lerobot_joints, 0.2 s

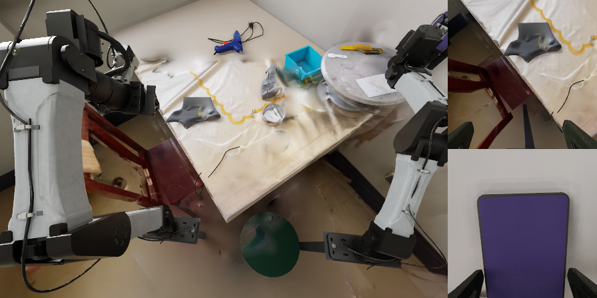R joints -11 147 130 15 40 2, 661 -549 237, 62 -78 -3, -78 -62 0, 92. L joints 13 77 99 -85 6 11, 272 355 307, 47 1 -88, 2 -100 0, 92. Camera -25 83 675, 45 9 -89, 10 -99 -5
{"right_j1.pos": -10.8, "right_j2.pos": 147.2, "right_j3.pos": 130.1, "right_j4.pos": 14.6, "right_j5.pos": 40.5, "right_j6.pos": 1.6, "right_grip.pos": 100, "left_j1.pos": 13.1, "left_j2.pos": 77.0, "left_j3.pos": 99.0, "left_j4.pos": -84.8, "left_j5.pos": 5.8, "left_j6.pos": 10.5, "left_grip.pos": 100}

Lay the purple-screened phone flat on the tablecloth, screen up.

{"right_j1.pos": -11.2, "right_j2.pos": 148.9, "right_j3.pos": 132.7, "right_j4.pos": 13.9, "right_j5.pos": 39.9, "right_j6.pos": 1.5, "right_grip.pos": 100, "left_j1.pos": 13.1, "left_j2.pos": 77.0, "left_j3.pos": 99.0, "left_j4.pos": -84.8, "left_j5.pos": 5.8, "left_j6.pos": 10.5, "left_grip.pos": 100}
